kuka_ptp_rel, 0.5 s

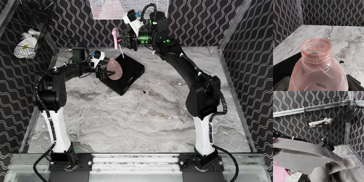R joints 26 122 119 -5 -58 -1, 454 72 359, 10 99 -7, 99 -10 -13, 31. L joints -1 126 84 -3 78 44, 472 130 140, 13 -98 -15, -99 -13 1, 78. Camera -102 -22 852, 51 2 -86, 0 -100 -2

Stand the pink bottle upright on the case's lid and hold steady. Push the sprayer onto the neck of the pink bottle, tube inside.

R: PTP_REL {A1 2.30, A2 5.73, A3 7.25, A4 0.33, A5 1.44, A6 0.34}
R: GRIP(19.1)
L: GRIP(66.5)
